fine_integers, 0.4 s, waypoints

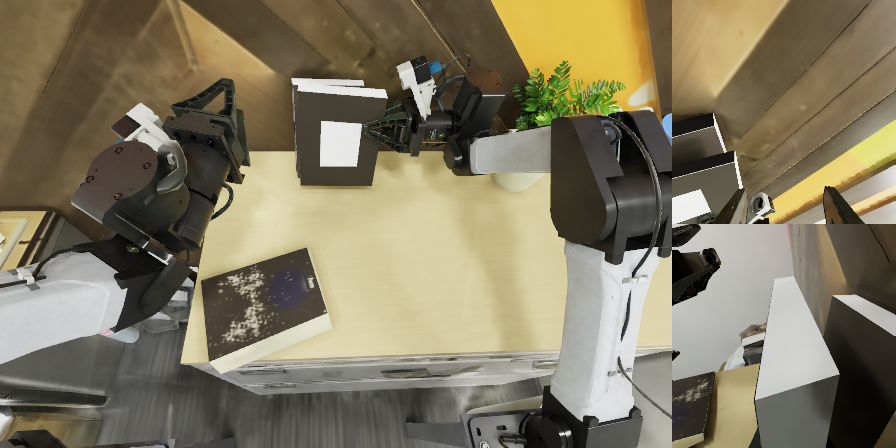R 488 -100 159, 4 100 0, 98 -4 -20, 20. L 404 102 278, 96 -26 14, -14 2 99, 49. Camera 47 3 558, 51 -7 -85, -7 -100 4
48794,-10025,15897,-13264,-10332,-10867,1978,40399,10190,27820,12150,9160,10784,4871

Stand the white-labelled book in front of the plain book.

48875,-9224,15450,-13212,-10499,-10878,0,40400,10190,27814,12141,9157,10784,4894
